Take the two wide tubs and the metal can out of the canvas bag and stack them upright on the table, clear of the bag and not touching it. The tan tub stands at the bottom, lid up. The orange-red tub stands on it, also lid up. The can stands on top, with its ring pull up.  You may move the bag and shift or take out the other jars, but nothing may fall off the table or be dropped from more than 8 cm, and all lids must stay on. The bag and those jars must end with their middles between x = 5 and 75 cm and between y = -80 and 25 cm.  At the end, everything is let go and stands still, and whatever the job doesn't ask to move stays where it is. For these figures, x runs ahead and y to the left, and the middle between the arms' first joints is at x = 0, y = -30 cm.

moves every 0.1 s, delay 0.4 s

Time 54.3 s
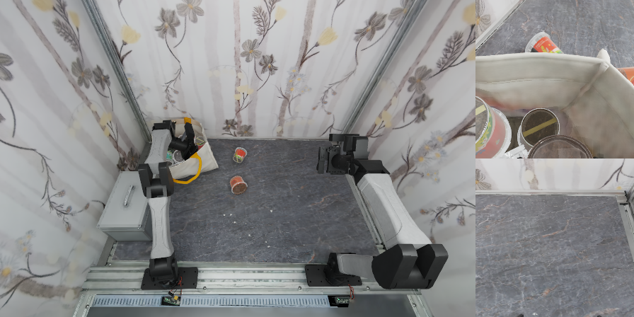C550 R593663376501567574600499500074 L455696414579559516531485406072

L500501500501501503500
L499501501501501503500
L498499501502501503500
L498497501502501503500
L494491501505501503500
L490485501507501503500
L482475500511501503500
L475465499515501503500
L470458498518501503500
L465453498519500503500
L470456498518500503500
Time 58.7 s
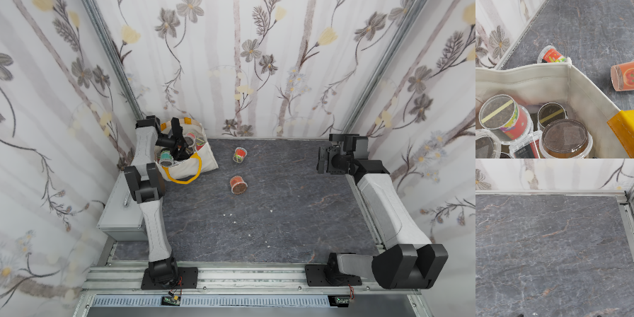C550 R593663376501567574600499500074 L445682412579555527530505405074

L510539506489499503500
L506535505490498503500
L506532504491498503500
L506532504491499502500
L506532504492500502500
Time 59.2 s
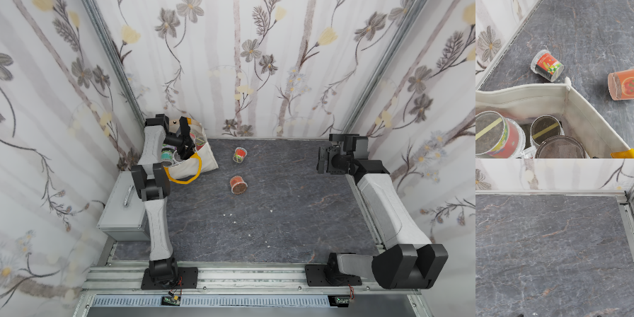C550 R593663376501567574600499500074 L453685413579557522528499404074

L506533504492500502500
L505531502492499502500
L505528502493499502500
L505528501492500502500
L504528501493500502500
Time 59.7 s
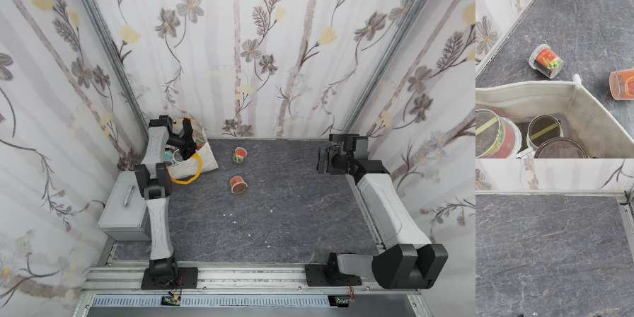C550 R593663376501567574600499500074 L454689414578559520529495404074

L504528501494500502500
L503526500494500502500
L503526499493500502500
L503526498493500502500
L503526499493500502500
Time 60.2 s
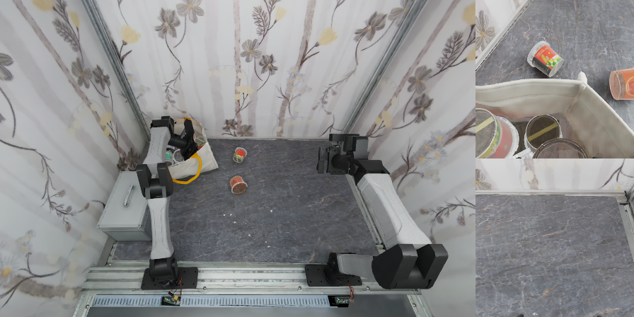C550 R593663376501567574600499500074 L455690414578559519529493405074

L504525499493500502500
L504525499493500502500
L503525500494500502500
L503525500494500502500
L503525499493500502500
L503525499493500501500
L503525500494500501500
L503525501494500502500
L503525499494500501500
L503525500494500501500
L503525499494500501500
L503525499494500501500
L503525499493500501500
L503525499493500501500
L503525500494500501500
L503525501494500502500
L503525500494500501500
L503525500494500501500
L503525499494500501500
L503525500494500501500
L503525499494500501500
L504533499492500502500
L504539498490499502500
L504543498489499502500
L504543497488499502500
L504540496489500502500
L504536497491500502500
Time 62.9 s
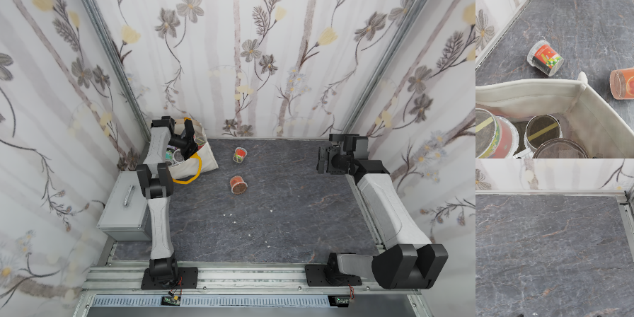C550 R593663376501567574600499500074 L455690414578560519529493405074

L502522498495500502500
L501512499497500501500
L501513499497500501500
L501513499497500501500
L501513499497500501500
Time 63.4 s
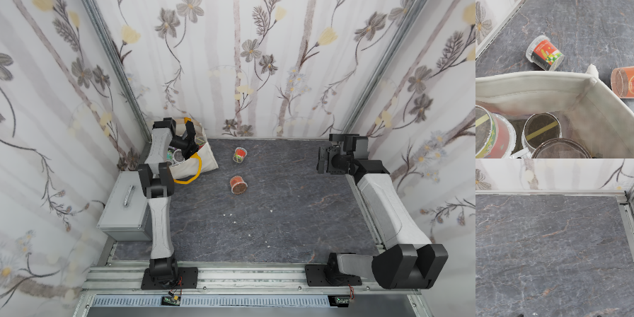C550 R593663376501567574600499500074 L456693414578560518530490405074

L501513499497500501500
L501513499497500501500
L501513499497500501500
L501512499497500501500
L501512499497501502500
L500512499497501502500
L500511499
L500511500
L500511500
L500511500
L500511500
L500511500
L500511501
L500511501
L500510501
L500510501
L500510501
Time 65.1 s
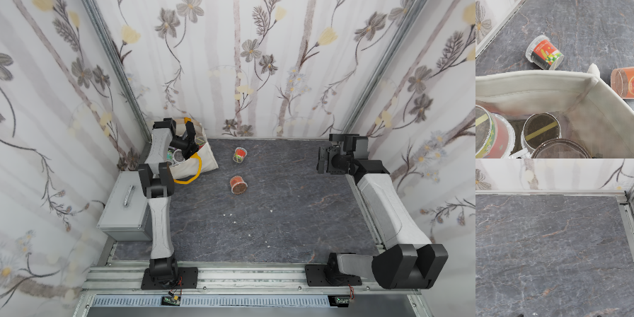C550 R593663376501567574600499500074 L456694414578560518530489405074

L500510501
L500510501
L500510501
L500510501
L500510500
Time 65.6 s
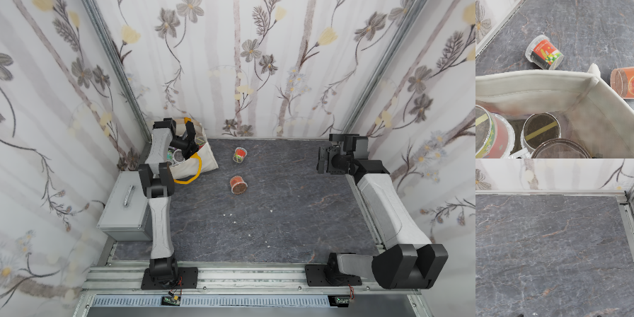C550 R593663376501567574600499500074 L456694414578560517530489405074

L500510500499500502478
L500510500499500502478
L498510500499500502490
L498508495496500501507
L498508495496500500500
L498508496497500500500
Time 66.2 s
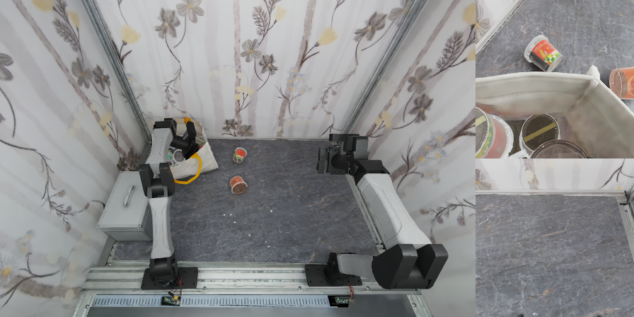C550 R593663376501567574600499500074 L456694416577561518529491405045

L498508497497499500500
L498508497497499500500
L498508496496499500500
L498508495496499500500
L498508496497499500500
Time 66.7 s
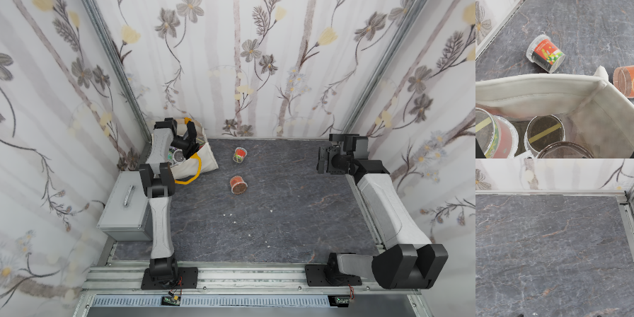C550 R593663376501567574600499500074 L456694415577561518529491405052

L498508496497499500500
L498508495496499501500
L497507496496499501500
L497507496497499502500
L497507497497499502500
L497507496497499501500
L497507497497499502500
L497507496497499501500
L497507496497499501500
L497507496497499501500
L497507496497499501500
L497507496497499502500
L497506496497499502500
L496506496497499502500
L497506497497499502500
L497504497
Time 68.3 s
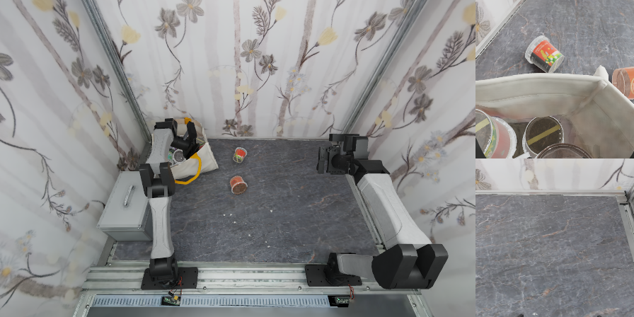C550 R593663376501567574600499500074 L457695415578560517529490405052

L498501498498499501500
L497497499500499501500
L496492499501499501500
L488482498505499501507
L481472497510500501507
L472463494514500501513
L463455493517499501508
L463456495517499500510
L471460497516500500505
L487469498512501499500
L498476499508501499500
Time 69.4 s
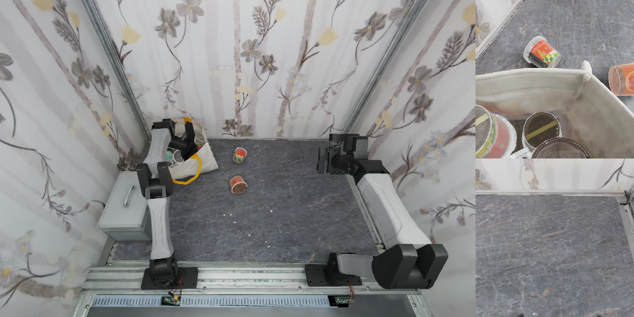C550 R593663376501567574600499500074 L452691413578560520528495404069

L503477498506501498500
L503476499506501498500
L503476499506501498500
L503476499506501498500
L503476499506501498500
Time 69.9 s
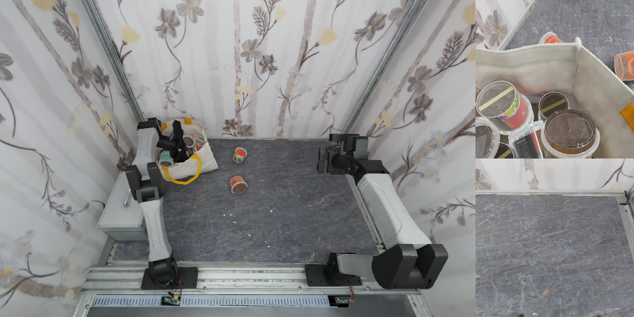C550 R593663376501567574600499500074 L443688412576560526530503405073

L503476500506501498500
L503476500506501498500
L503476500506501498500
L503476501506501498500
L503476501507500498500
L502475502507500498500
L503476501506500498500
L503475500506501498500
L503475500506501498500
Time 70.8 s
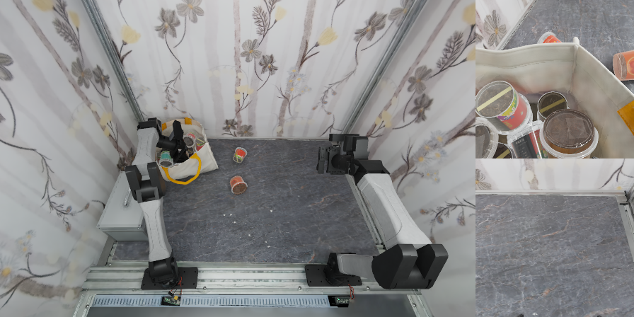C550 R593663376501567574600499500074 L443688412576560525530503404073

L503475501507500498500
L502475502507500498500
L503475501506500498500
L503475500506501498500
L503474500506501498500
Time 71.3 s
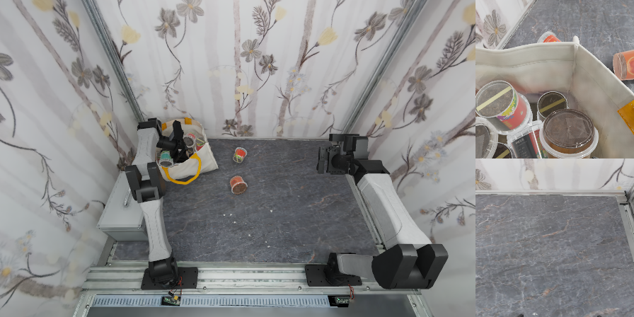C550 R593663376501567574600499500074 L443688412576560525530503404073

L503474501507500498500
L502474503508500498500
L502474502507500498500
L503475500506501498500
L503474501506501498500
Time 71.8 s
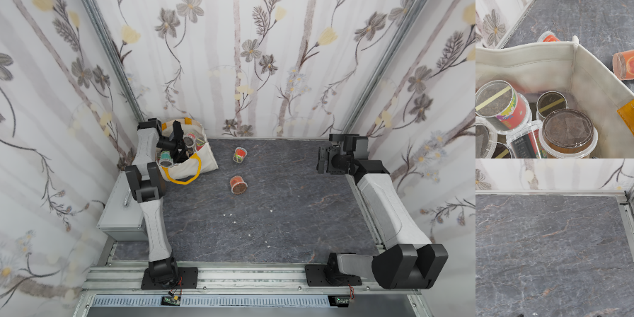C550 R593663376501567574600499500074 L443688412576560525529502404073

L503474501507500498500
L502474503508500498500
L502474502507500498500
L503474501506501498500
L503474501506500498500
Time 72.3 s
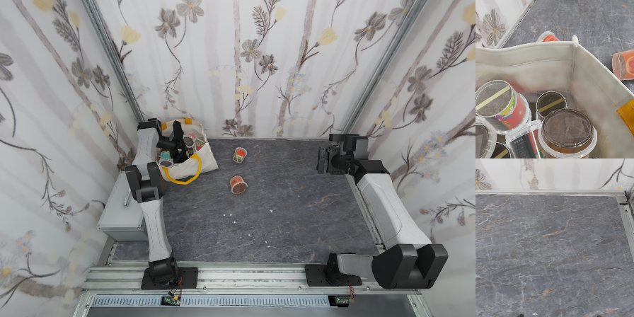C550 R593663376501567574600499500074 L443688412576560525529502404073

L502474502507500498500
L502474503507500498500
L502474503508500498500
L505475503507501497500
L509477503507502496500
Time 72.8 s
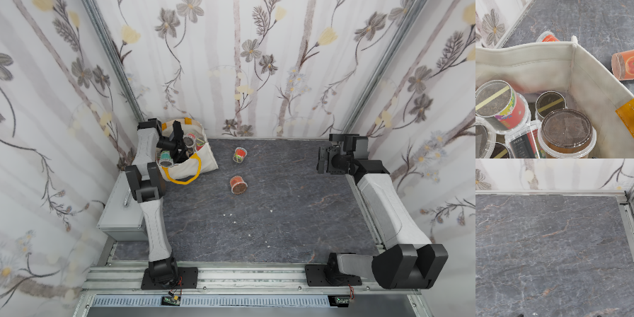C550 R593663376501567574600499500074 L443688412576560525529502404073

L516481502505504493500
L521485502504505491500
L520486503504505492500
L518491505504505492500
L515496505503504493500
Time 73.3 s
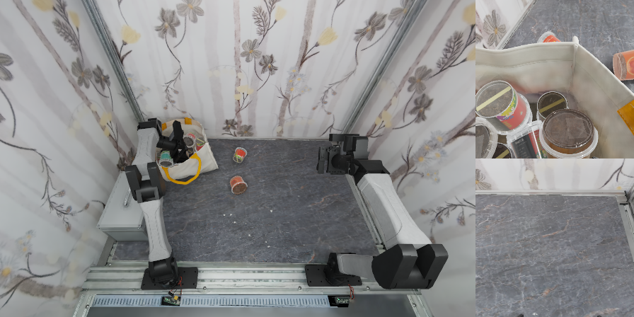C550 R593663376501567574600499500074 L444688412577559525529503404073

L514498506503504493500
L513497505503503494500
L513495505503503494500
L512494504502503494500
L510494504502502494500
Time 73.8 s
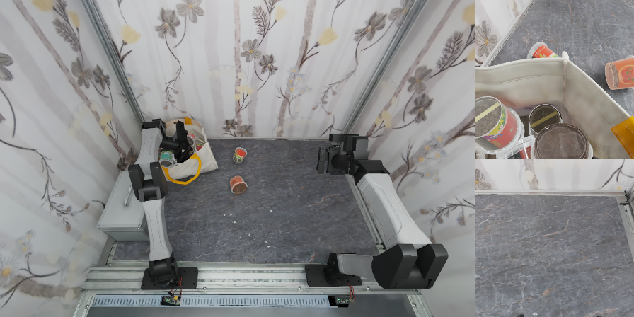C550 R593663376501567574600499500074 L449689411581555520524500403073

L506496505503501496500
L503494504503501498500
L503494503503501498500
L503494503503501498500
L503494503503501498500
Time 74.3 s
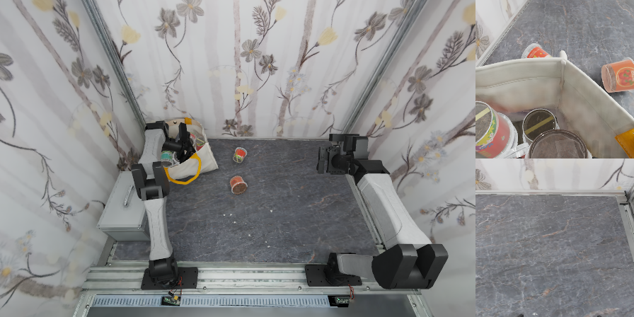C550 R593663376501567574600499500074 L452691411582554518522497403073

L503494503503501498500
L503494503502500498500
L503494503502500498500
L503494503502500498500
L503494503502500498500
L503494503502500498500
L503494503502500498500
L503494503502500498500
L503494502502500498500
L503494502
L503494502
L503494501
L503494501
L503494501
L503494501
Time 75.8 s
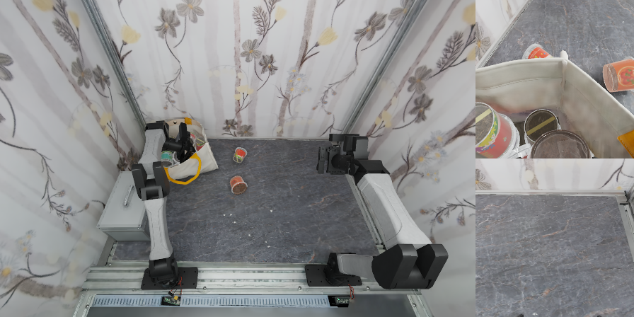C550 R593663376501567574600499500074 L452691412582554518522499402073

L503494501
L503494501
L503494501
L503494501
L503494501
L503494501
L503494501
L504499502501501499500
L505504503500501500500
L504505503
L505507503500501501500
L504509503499501501500
L504511502
L504512501497501500500
L504512502
L504512502
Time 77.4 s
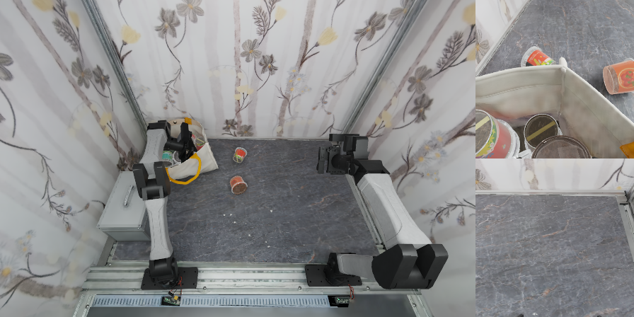C550 R593663376501567574600499500074 L454691413583554517520500402073

L503511502
L503511501
L503512500498502501500
L504513499497502501500
L504512499498502501500
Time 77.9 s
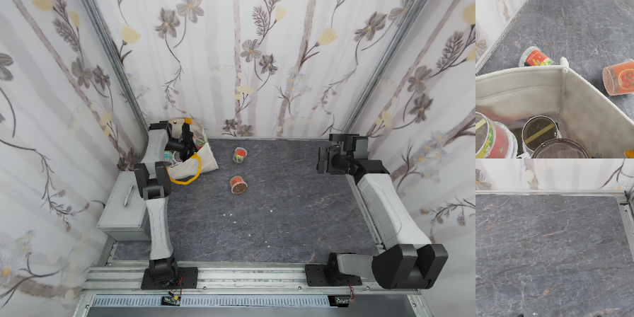C550 R593663376501567574600499500074 L455692413583553517520499402073

L503512500
L503512499498502502500
L503512499498502502500
L503511499498502502500
L503511500498502502500
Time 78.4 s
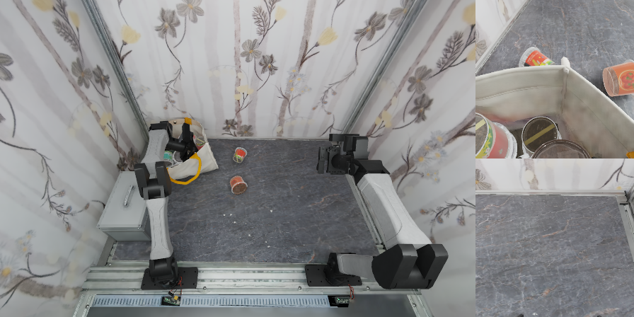C550 R593663376501567574600499500074 L455692413583553516520498402073

L502511500
L503511500
L502511500
L502511500
L502505500499500497500
L502500499499499492500
L502502498497499491500
L501503497496499492500
L500506498496499494500
L500508499497499494500
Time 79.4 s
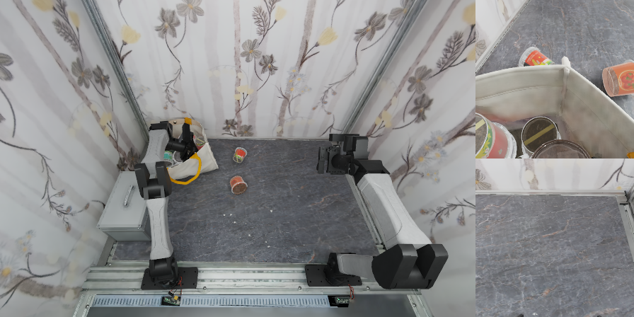C550 R593663376501567574600499500074 L456692413584551516520498402073

L499510499496499496500
L499511497495499496500
L499511497496499497500
L498510498496499497500
L498509497496500500500
